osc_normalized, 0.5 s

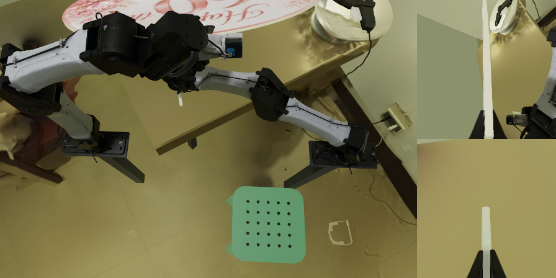R 334 174 255, 82 18 -54, 22 -98 0, 9. L 144 39 655, 74 -49 -47, -58 -11 -80, 7. Camera -259 25 1187, 30 1 -95, 5 -100 0

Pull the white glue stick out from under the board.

[-0.001, 0.004, 0.005, 0.000, 0.000, 0.000, 1.00, 0.000, 0.000, 0.000, 0.000, 0.000, 0.000, 0.98]
